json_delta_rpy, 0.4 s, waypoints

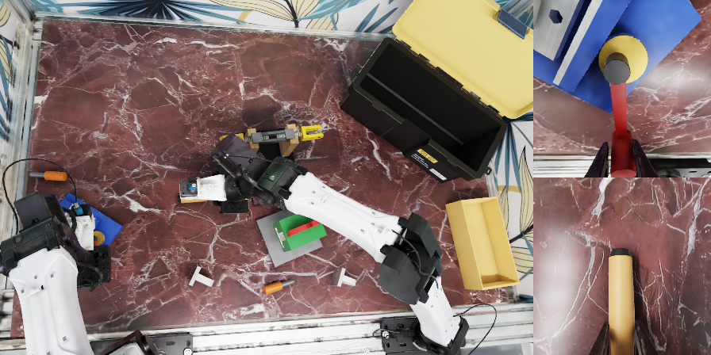R 318 165 20, 1 49 -87, 100 6 4, 21. L 159 394 57, -15 -3 -99, 8 -100 2, 21. Camera 153 197 857, 23 -18 -96, -4 -98 17

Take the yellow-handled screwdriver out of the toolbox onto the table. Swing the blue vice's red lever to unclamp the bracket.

{"right": {"position": {"x": -12.2, "y": -0.6, "z": -11.0}, "rotation": {"roll": -0.5, "pitch": 3.0, "yaw": 1.2}, "grip": 0.00}, "left": {"position": {"x": 0.0, "y": -0.1, "z": 0.0}, "rotation": {"roll": -0.1, "pitch": 0.0, "yaw": 0.1}}}
